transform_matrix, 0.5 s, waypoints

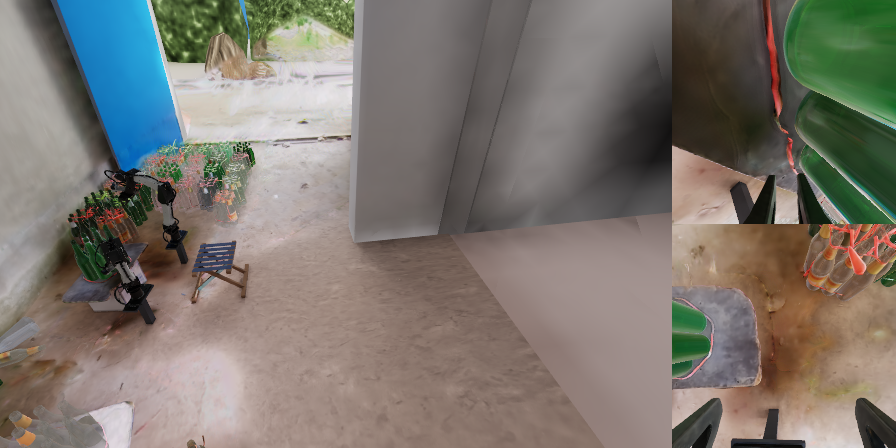R 277 -324 527, 48 0 -88, 1 -100 1, 94. L 206 62 275, 42 -35 -84, 76 -38 54, 16. Camera -1187 1599 1693, 0 -82 -58, -100 0 0
right matrix: 0.878 0.013 0.479 0.277 0.014 -1.000 0.001 -0.324 0.479 0.006 -0.878 0.527; gripper: 0.094
left matrix: 0.503 0.756 0.420 0.206 0.858 -0.377 -0.348 0.062 -0.104 0.535 -0.838 0.275; gripper: 0.016

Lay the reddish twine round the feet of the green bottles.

right matrix: 0.878 0.013 0.479 0.276 0.014 -1.000 0.001 -0.324 0.479 0.005 -0.878 0.527
left matrix: 0.533 0.766 0.360 0.180 0.845 -0.458 -0.276 0.152 -0.046 0.451 -0.891 0.356; gripper: 0.051
